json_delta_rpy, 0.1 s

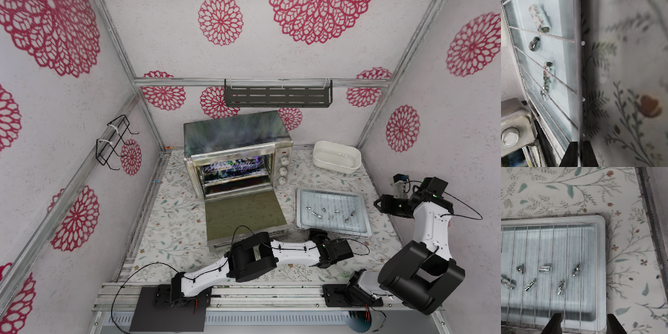R 279 -447 168, 56 8 -82, -13 -97 -18, 37. L 233 -203 26, 80 -10 -59, -58 11 -80, 6. Camera -125 51 886, 64 1 -77, 0 -100 -1

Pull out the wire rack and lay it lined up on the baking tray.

{"right": {"grip": 0.41}, "left": {"position": {"x": 0.2, "y": -0.2, "z": 0.4}, "rotation": {"roll": 0.1, "pitch": -0.2, "yaw": 0.1}, "grip": 0.20}}
